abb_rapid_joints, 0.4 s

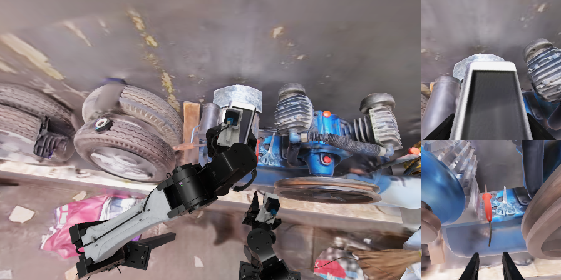R joints 33 37 18 -7 29 22, 263 -205 914, 92 1 -38, -4 -99 -14, 28. L joints -54 117 127 -44 -40 -26, 406 -101 1098, 90 -14 -42, -14 -99 3, 77. Camera 178 -101 1580, 37 12 -92, 15 -99 -7
T_ROB_R: MoveAbsJ [32.8,37.0,18.0,-7.2,29.3,21.6], vmax, fine, tool0;
T_ROB_R: g_MoveTo 28.3;
T_ROB_L: MoveAbsJ [-54.2,117.2,127.2,-43.6,-40.2,-25.6], vmax, fine, tool0;
T_ROB_L: g_MoveTo 76.8;

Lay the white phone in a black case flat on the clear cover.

T_ROB_R: g_MoveTo 27.4;
T_ROB_L: MoveAbsJ [-54.1,114.8,118.5,-37.3,-39.9,-25.5], vmax, fine, tool0;
T_ROB_L: g_MoveTo 50.0;
